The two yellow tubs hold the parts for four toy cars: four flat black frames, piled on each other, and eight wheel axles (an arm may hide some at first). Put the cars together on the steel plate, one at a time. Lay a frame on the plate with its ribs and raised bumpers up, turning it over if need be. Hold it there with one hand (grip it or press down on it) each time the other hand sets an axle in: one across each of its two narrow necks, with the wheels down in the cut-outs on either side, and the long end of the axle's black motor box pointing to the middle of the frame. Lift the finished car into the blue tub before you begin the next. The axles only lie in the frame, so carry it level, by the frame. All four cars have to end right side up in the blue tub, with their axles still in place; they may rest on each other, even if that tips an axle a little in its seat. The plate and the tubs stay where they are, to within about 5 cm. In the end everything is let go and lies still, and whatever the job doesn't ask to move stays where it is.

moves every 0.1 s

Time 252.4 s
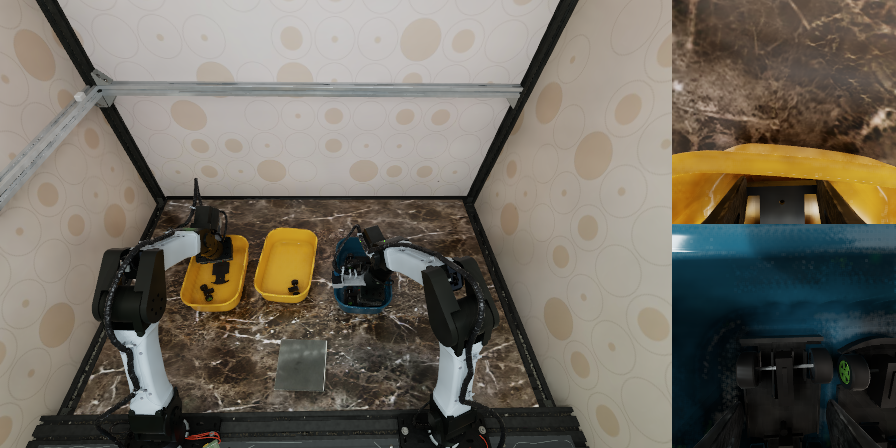C549 R521715365475597503503498600059 L411714401493589545599499517049

R501497499
R501493499
R501489499
R500483500
R500477500
R499466501 L500496499
R498455504 L500491499
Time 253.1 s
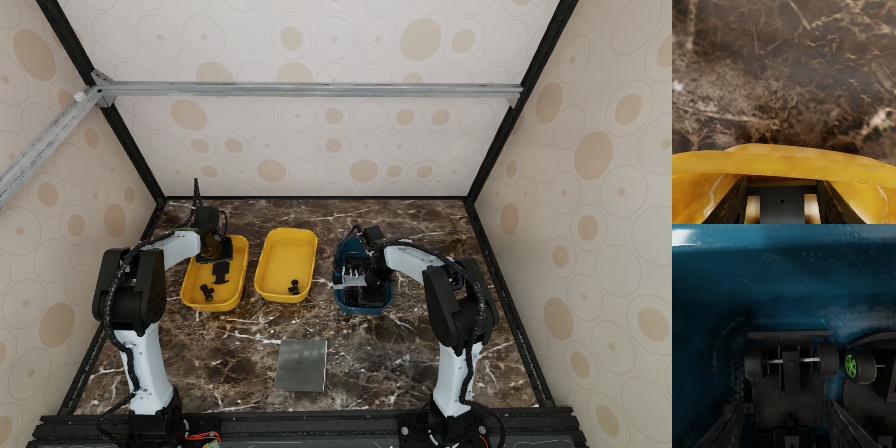C549 R522713363477597499504502600059 L411714401493589545599499517049

R496446504506499504500 L500478499
R495441503509499507500 L500464499
R492443497515496515500 L500446500
R489447494520494522500 L500430502
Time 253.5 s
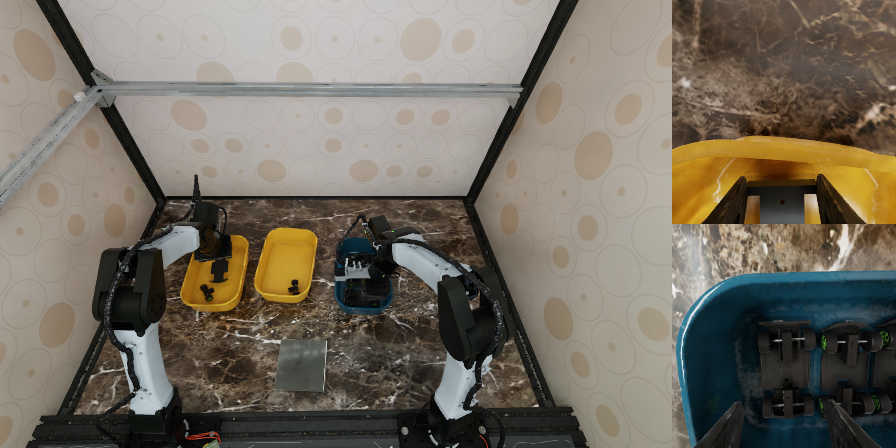C549 R523701362472596506504495600059 L411710400493591541599500517049

R485454488529489531504 L500418500504500500500
R479458489536485536500 L500412498504500500500
R475458494542481538505 L501413494504500500500
R471453501547479537500 L502417491503500499500
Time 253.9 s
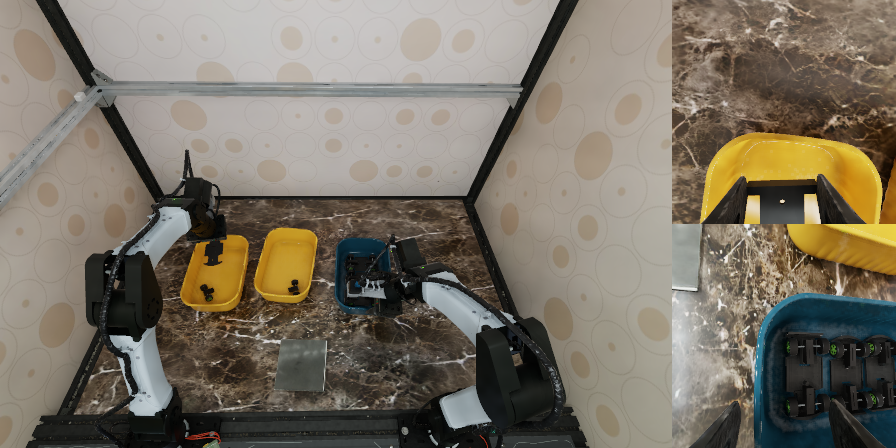C549 R523697352445581523500472596064 L411690403493590543599499517049

R470448503552475536500 L513430483505499493500
R471444500556473534500 L523439477508498488500
R472440497560470531506 L540453470513497479500
R474437493564468528506 L555463469517497472500
